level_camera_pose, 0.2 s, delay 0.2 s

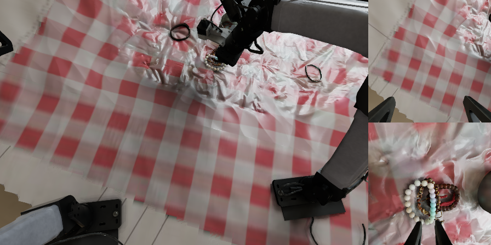R 156 498 406, -11 95 29, 48 -21 85, 19. L -302 237 197, -6 88 48, 99 1 11, 92. Camera 547, 6 94 33, 100 -6 0
R539624351489595529548479585019 L424559299494588548599501511092

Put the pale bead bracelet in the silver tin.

R538627354495594535549472582020
